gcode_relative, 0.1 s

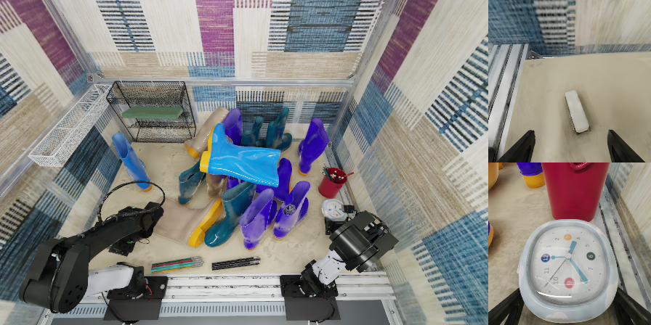R 246 -481 23, 86 -1 -52, -1 -100 0, 91. L 144 409 76, 2 80 -60, 100 -3 0, 71. Camera -133 -68 868, 64 -1 -77, -1 -100 1

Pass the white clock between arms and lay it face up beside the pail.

T1 G91 G1 X-1.6 Y-0.9 Z-2.2 A0.1 B0.7 C-0.5 S92.6
T2 G91 G1 X-0.4 Y2.3 Z-10.6 A-1.4 B0.2 C-0.1 S70.2
